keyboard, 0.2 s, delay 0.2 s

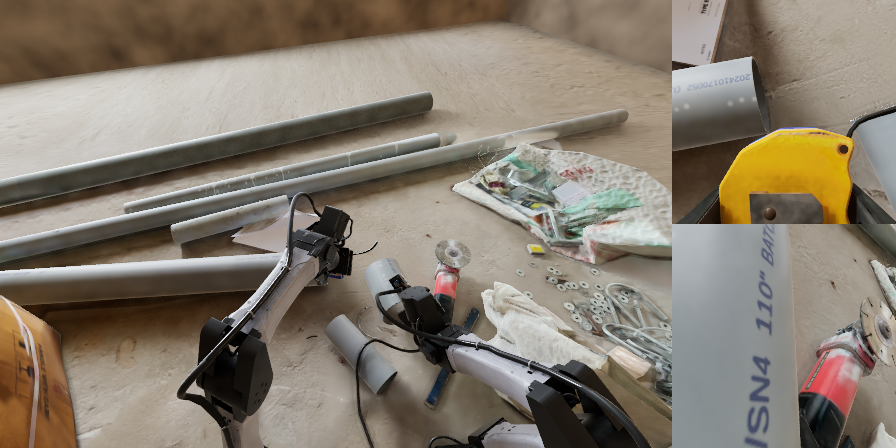R 197 749 428, 13 57 81, 79 -55 26, 11. L -35 659 489, 8 87 49, 99 -1 -14, 70. Camera 861, -3 72 70, 100 4 0

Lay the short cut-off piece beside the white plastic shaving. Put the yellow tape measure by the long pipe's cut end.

R> d1 f1 s3 e3 x11 L> d21 f10 w18 q2 x41
